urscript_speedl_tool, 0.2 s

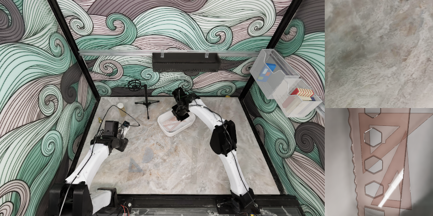R 90 779 592, -18 94 28, 55 33 -77, 31. L -230 776 413, 4 87 50, 91 17 -38, 34. Camera 884, 0 76 65, 100 0 0

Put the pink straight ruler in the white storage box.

speedl(in_tool([0.001, 0.045, 0.115, -0.20, 0.01, 0.00]), a=5) # right
rq_move(179) # right
speedl(in_tool([0.022, -0.127, 0.036, 0.15, -0.08, -0.43]), a=5) # left
rq_move(158) # left
